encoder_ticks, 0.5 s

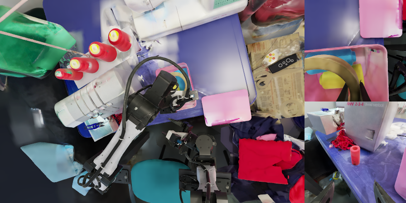R joints 3 102 10 62 -58 -24, 262 -73 55, 42 87 -26, 90 -44 -3, 61. L joints -36 140 139 -76 17 43, 394 -120 114, 1 -36 -93, -99 -14 4, 16. Camera 449 -199 839, -10 24 -97, -3 -97 -24
2081,3209,2165,2749,1390,1779,61,1633,3646,3629,1187,2241,2539,16

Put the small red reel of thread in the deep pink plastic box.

2128,3264,2187,2819,1410,1815,60,1633,3648,3637,1182,2239,2538,0
